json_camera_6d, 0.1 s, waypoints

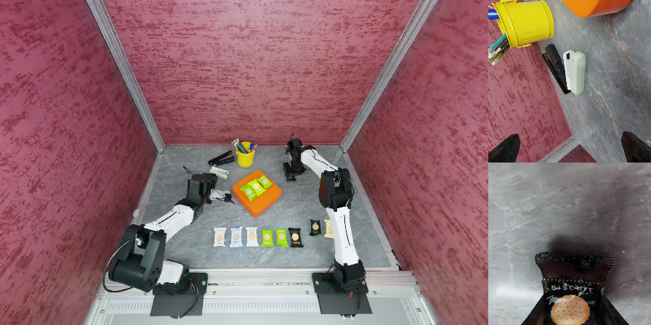R 254 66 1094, -4 46 89, 99 -10 10, 41. L -153 99 916, 14 -28 95, -27 91 30, 91. Camera 893, 1 -64 -77
{"right": {"position": [0.254, 0.066, 1.094], "rotation": [-0.129, -0.883, 0.452, 0.991, -0.096, 0.096], "gripper": 0.041}, "left": {"position": [-0.153, 0.099, 0.916], "rotation": [0.952, 0.301, -0.053, -0.271, 0.913, 0.304], "gripper": 0.091}}

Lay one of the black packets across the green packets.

{"right": {"position": [0.255, 0.039, 1.060], "rotation": [-0.137, -0.889, 0.437, 0.989, -0.101, 0.105], "gripper": 0.039}, "left": {"position": [-0.153, 0.100, 0.916], "rotation": [0.952, 0.302, -0.054, -0.273, 0.913, 0.304], "gripper": 0.092}}
